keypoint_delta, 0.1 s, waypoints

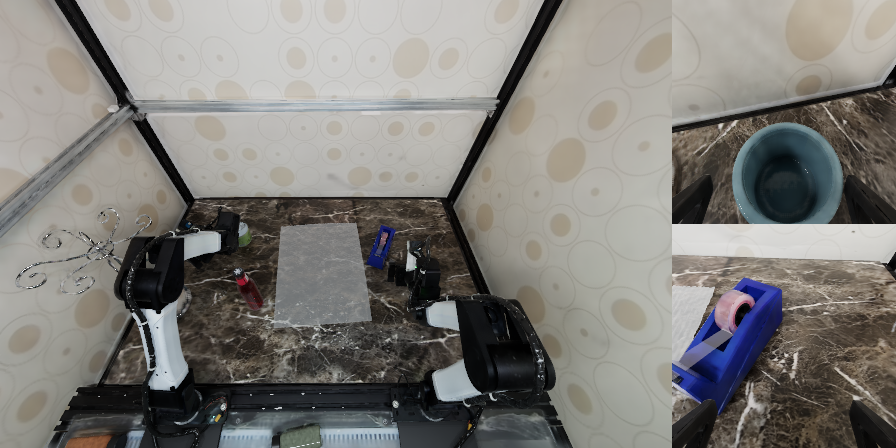R 237 724 441, -2 48 88, 100 -1 3, 95. L -490 728 502, -88 42 23, 26 2 97, 95. Camera 797, 1 77 64, 100 -1 0

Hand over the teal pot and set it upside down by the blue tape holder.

L486513505508503506500505509
